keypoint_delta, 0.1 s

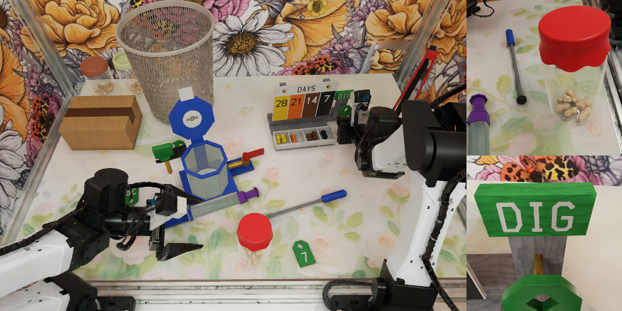R 305 664 626, -10 35 93, 99 1 10, 37. L -98 596 275, 93 34 11, 7 14 -99, 95. Camera 721, -3 80 60, 100 3 0

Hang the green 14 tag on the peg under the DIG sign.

R498500510503497500492496500 L500500500500500496500499504
